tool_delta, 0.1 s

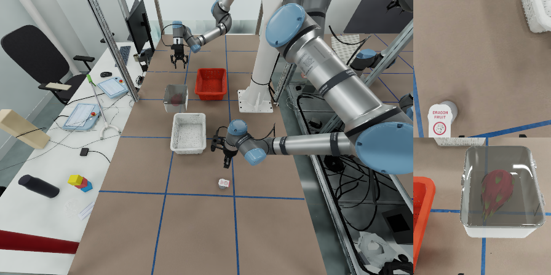R -234 832 1306, -2 88 -47, -100 0 4, 70. L 94 869 460, -8 100 2, 23 0 97, 60. Camera 1022, -2 81 58, 100 2 0

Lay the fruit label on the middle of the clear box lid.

R501506503500501500501 L487477500501497500499
